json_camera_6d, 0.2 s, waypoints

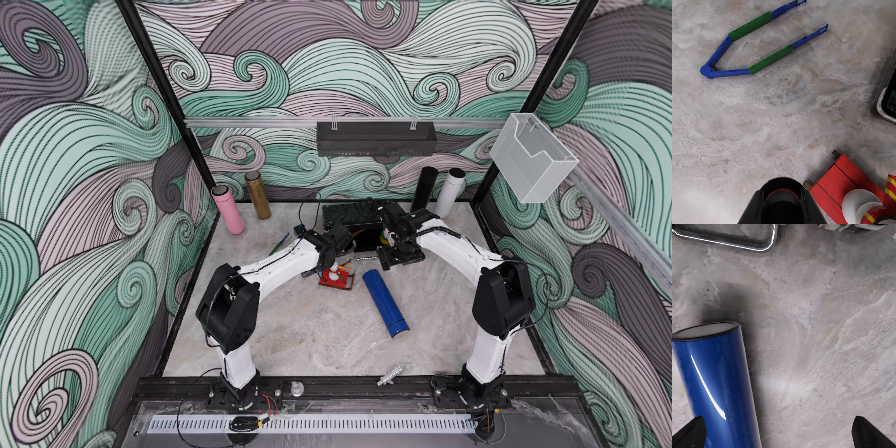R 194 126 868, 2 52 85, 97 -23 12, 86. L -88 124 866, -32 20 93, 85 -38 37, 22. Camera 876, -1 -65 -76
{"right": {"position": [0.194, 0.126, 0.868], "rotation": [-0.258, -0.820, 0.510, 0.966, -0.229, 0.119], "gripper": 0.086}, "left": {"position": [-0.088, 0.124, 0.866], "rotation": [-0.421, -0.906, 0.047, 0.850, -0.376, 0.369], "gripper": 0.022}}

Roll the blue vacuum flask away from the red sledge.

{"right": {"position": [0.168, 0.161, 0.866], "rotation": [-0.297, -0.649, 0.700, 0.953, -0.252, 0.171], "gripper": 0.086}, "left": {"position": [-0.123, 0.134, 0.873], "rotation": [-0.515, -0.857, -0.014, 0.779, -0.475, 0.410], "gripper": 0.015}}
